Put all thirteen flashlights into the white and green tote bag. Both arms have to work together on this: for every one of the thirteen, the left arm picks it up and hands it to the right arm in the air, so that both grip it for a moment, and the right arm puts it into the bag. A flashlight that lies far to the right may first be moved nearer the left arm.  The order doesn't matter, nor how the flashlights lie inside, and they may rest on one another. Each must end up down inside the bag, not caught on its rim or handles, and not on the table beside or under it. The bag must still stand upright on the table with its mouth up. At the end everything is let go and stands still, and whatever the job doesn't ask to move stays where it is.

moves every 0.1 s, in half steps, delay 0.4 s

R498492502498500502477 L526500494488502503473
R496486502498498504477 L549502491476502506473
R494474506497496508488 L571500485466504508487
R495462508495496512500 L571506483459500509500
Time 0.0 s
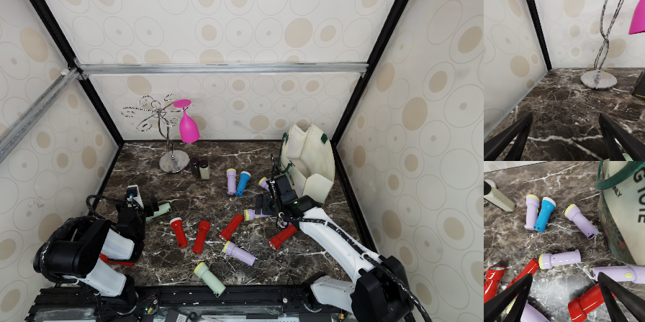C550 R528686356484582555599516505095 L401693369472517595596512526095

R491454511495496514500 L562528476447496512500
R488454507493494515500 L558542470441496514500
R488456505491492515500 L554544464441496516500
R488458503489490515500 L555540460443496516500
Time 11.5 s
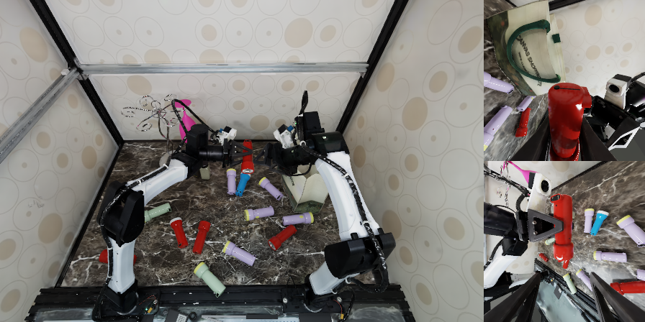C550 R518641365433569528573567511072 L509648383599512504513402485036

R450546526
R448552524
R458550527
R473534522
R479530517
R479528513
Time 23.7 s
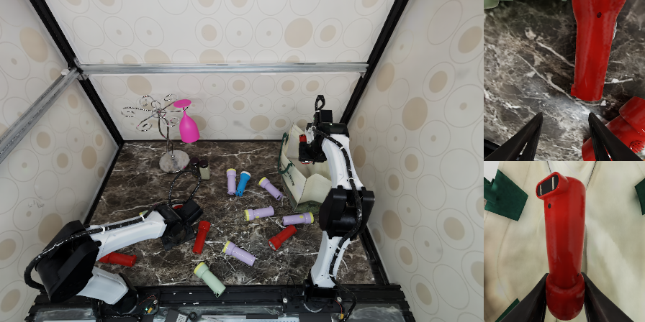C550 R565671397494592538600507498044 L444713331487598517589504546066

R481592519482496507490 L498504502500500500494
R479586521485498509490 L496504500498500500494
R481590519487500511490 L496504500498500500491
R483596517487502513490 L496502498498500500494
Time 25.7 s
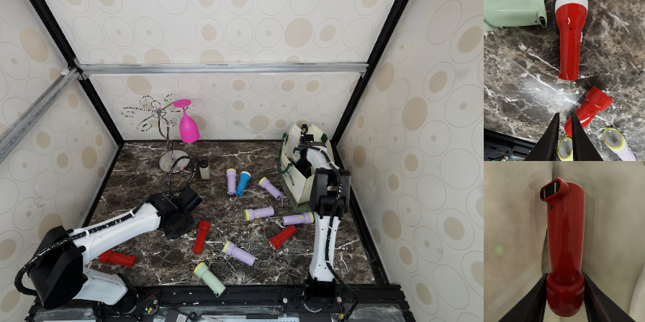C550 R561714404482597516598519495051 L450699336500598520590491542019

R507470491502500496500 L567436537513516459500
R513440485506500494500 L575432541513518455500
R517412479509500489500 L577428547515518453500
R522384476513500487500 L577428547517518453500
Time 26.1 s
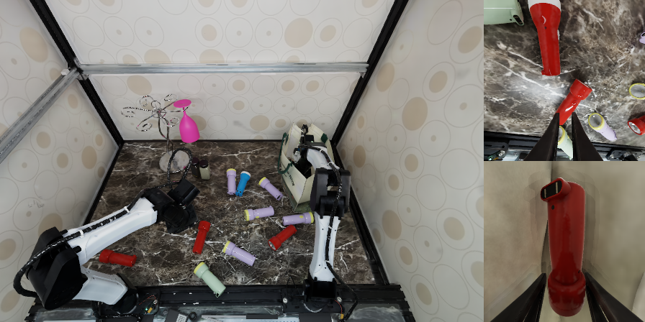C550 R561715404481597516598520495055 L456694338514597518591480537019

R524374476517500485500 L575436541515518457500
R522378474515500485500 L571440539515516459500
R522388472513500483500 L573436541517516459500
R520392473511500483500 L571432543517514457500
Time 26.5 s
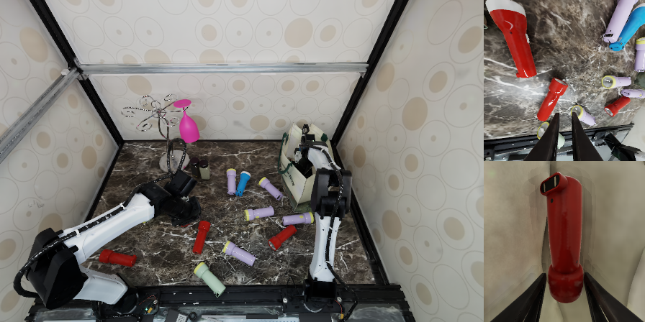C550 R562711402482597515598519494055 L464688343532593519588463530019

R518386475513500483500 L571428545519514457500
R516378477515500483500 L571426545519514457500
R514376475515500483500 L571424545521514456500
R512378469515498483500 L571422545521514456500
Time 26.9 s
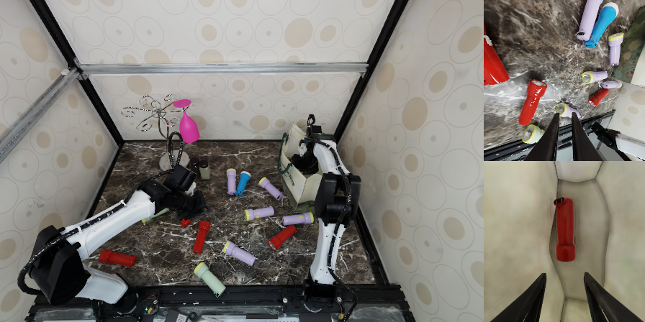C550 R564696399486597520599515494055 L471683346548586519582449524019

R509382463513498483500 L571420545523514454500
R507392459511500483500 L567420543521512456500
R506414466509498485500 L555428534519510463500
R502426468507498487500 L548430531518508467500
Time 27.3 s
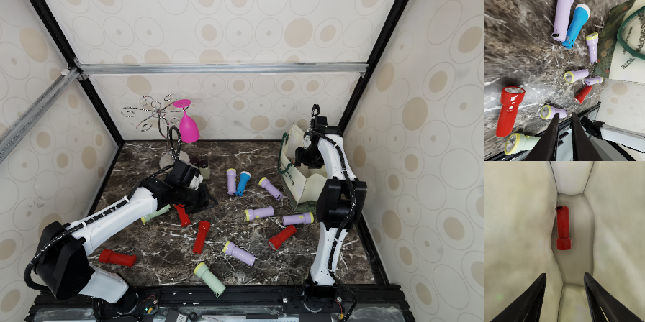C550 R565681397491596525599511494055 L479679351562576519574435518019

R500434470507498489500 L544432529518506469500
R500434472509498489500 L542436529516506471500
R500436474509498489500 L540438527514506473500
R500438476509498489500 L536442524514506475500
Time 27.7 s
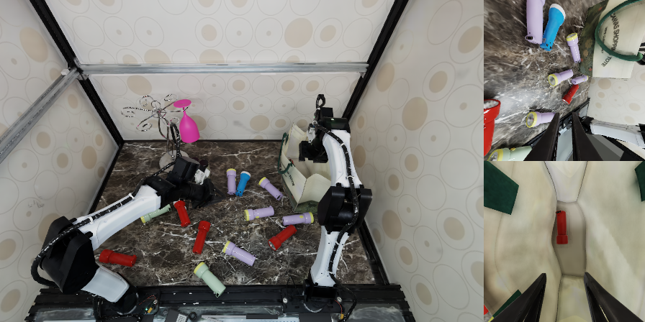C550 R567669394495596529600507494055 L485674355573566520565425511019

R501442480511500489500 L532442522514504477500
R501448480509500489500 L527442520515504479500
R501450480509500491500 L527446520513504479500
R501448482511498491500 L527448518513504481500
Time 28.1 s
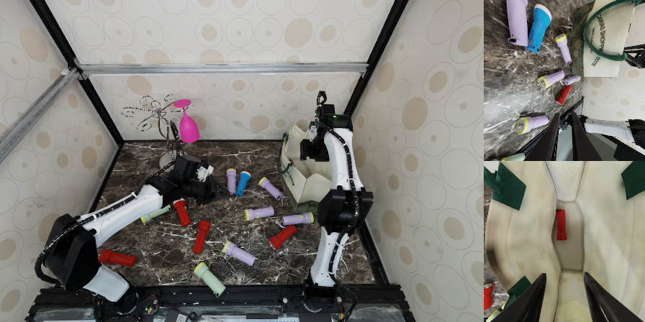C550 R567664391497596529600505494055 L489672357578560520559420508019

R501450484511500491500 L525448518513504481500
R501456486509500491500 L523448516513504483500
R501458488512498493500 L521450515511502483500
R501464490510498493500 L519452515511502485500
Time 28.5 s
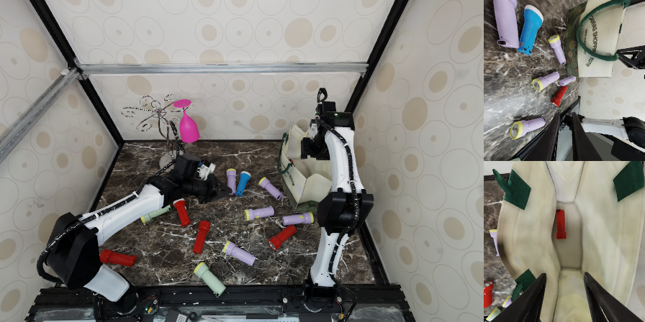C550 R566661390498595530600504494055 L491670358581556520556417506019

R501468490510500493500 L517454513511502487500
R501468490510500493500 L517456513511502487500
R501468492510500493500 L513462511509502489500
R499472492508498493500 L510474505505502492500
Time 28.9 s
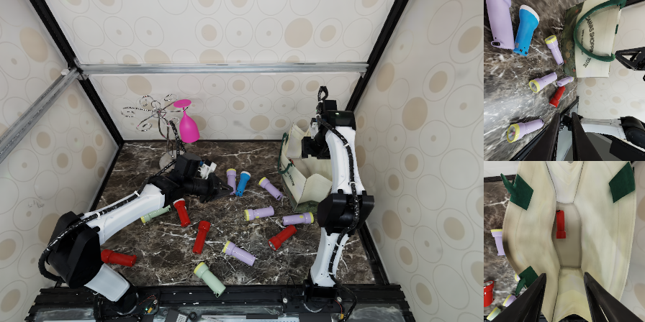C550 R566659389499595531600503494055 L492669358582554520554416505019

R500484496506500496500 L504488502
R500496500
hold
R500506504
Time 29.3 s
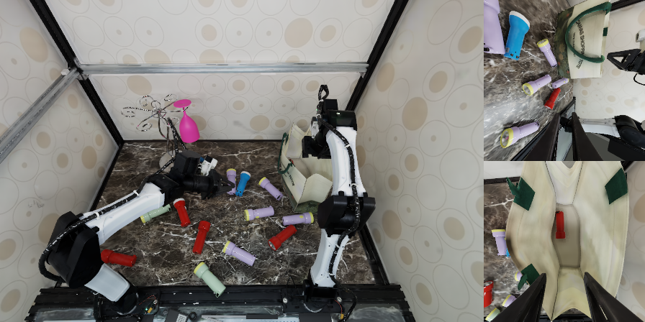C550 R566656389500594533600502495055 L494665360585549522550413502019

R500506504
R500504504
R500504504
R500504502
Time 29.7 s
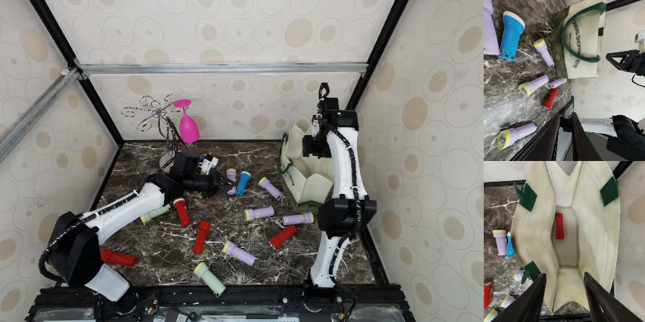C550 R567654388502594535600500495055 L494663360586547521548412501019

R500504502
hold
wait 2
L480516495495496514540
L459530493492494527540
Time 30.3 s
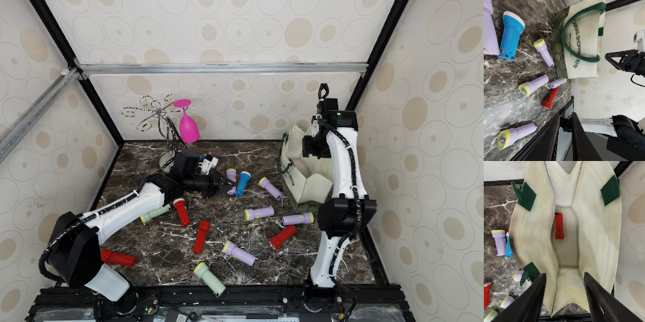C550 R567655388502594534600500495055 L494663360586547521548412501019

L441542490489490539528
L427548487487488547508
L421552481487486551500
L416554478488486553500
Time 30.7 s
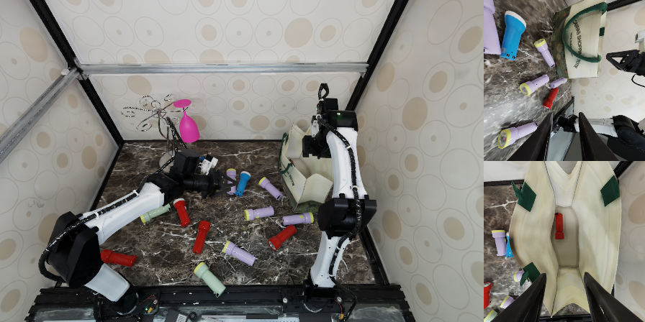C550 R567655388502594534600500495055 L493664360584549521550413502048

L412554476488486555500
L410550476490484555500
L408546476492484555500
L406546476492484555500
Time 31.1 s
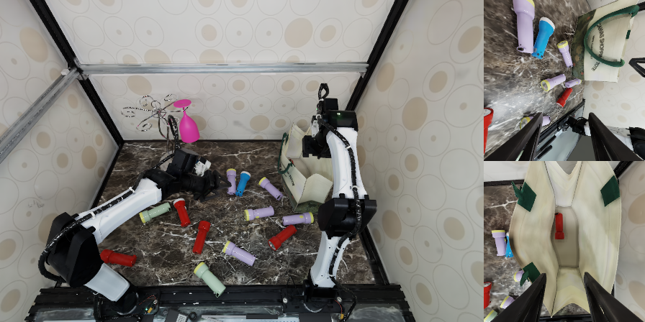C550 R567655388502594534600500495055 L485670360572566521565425511066

L404544477492484555500
L404540479492482555500
L404540477494482557500
L404542477494482557500
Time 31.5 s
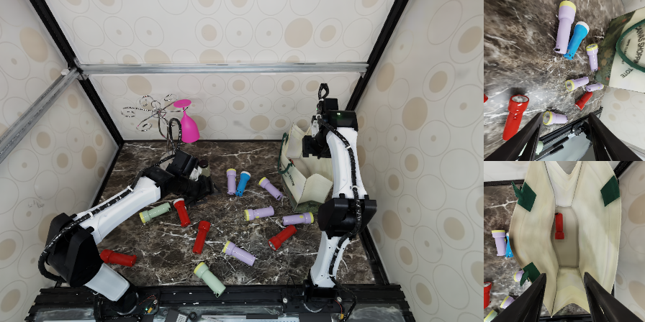C550 R567655388502594534600500495055 L475678357553582521580443521066

L408542476494482555500
L414542476493482551500
L422542473491484547500
L438538474491488537500
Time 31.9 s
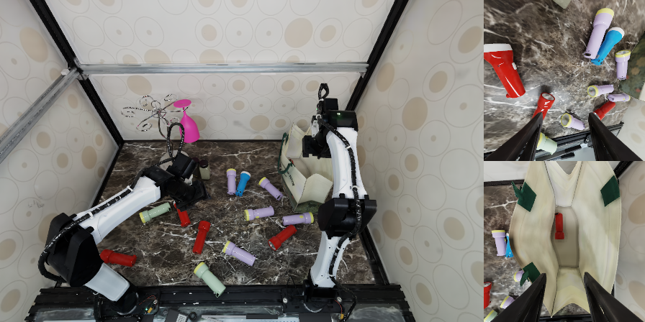C550 R567655388502594534600500495055 L464684356532592522588463529066

L444538472490490535500
L450536471490492531500
L452534471490492531500
L454532471490492529500
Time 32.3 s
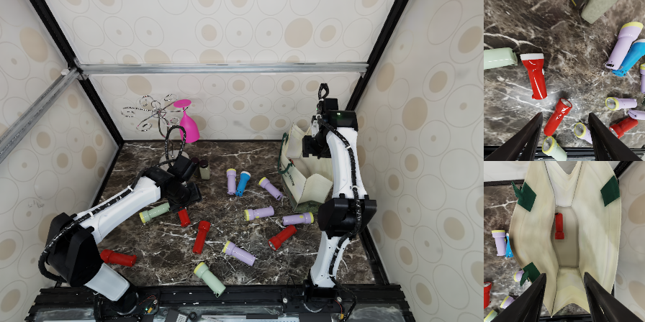C550 R567655388502594534600500495055 L455687356514596524591478535066

L456530471492494527500
L456528471492494527500
L456528471492494527500
L462524473492494525500
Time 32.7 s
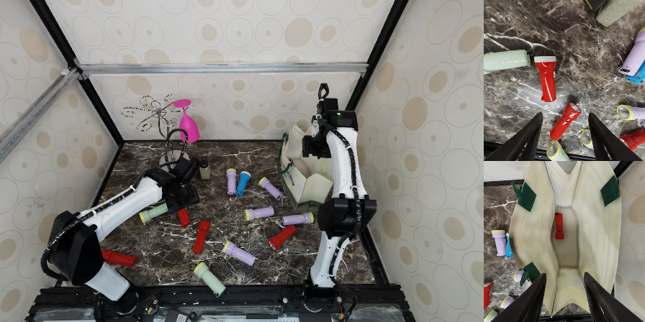C550 R567655388502594534600500495055 L451689355505597523591486539066

L466522472492496523500
L470520474491498519500
L472518474491498517500
L474518474491498517500
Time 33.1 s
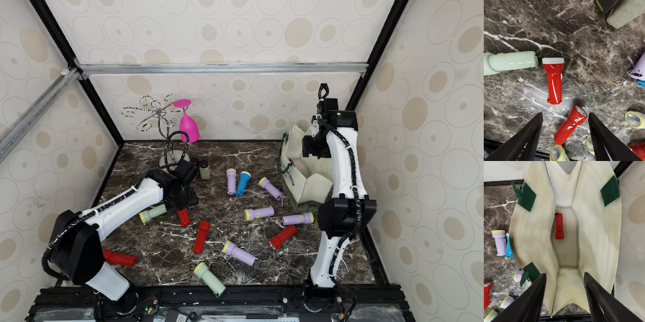C550 R567655388502594534600500495055 L449691355499597523591491541066

L474518474491498517500
L478514477493500515500
L485508485495500508500
L491504493
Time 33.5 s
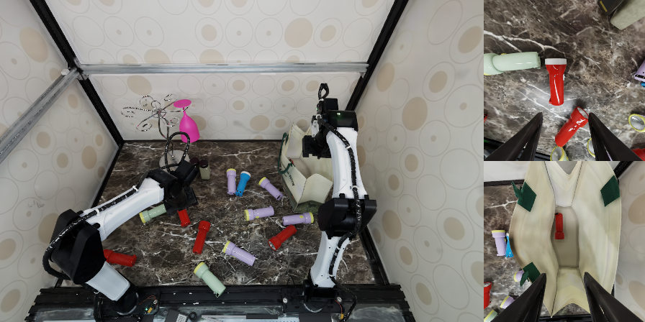C550 R567655388502594534600500495055 L448692354496597523590493542066

hold
hold
hold
hold
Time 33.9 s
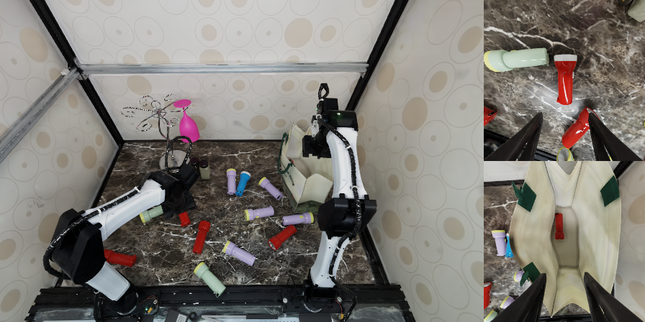C550 R567655388502594535600500495055 L445694352490598519590501543066

L500522506
L499548512
L497570516
L502578526
L502574534508500495500
L507568540510502495500
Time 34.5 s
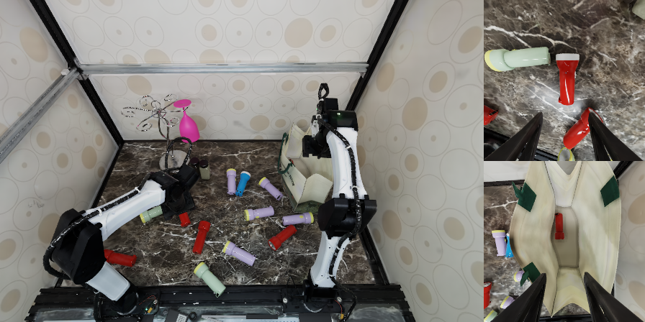C550 R567655388502594535600500495055 L444696351489598518590502543066

L509556537512502493500
L506546536512502493500
L506524530510502495500
L508508526508502495500
